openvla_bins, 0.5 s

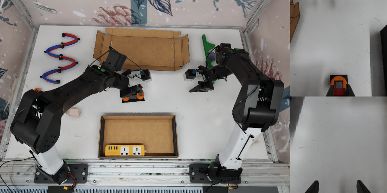R 203 -50 876, -64 34 69, -12 -93 34, 51. L -22 -32 830, 66 21 72, 12 92 -37, 16. Camera 847, 2 -38 -92

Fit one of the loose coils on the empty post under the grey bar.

128 128 128 128 129 129 145 135 136 143 118 65 155 28
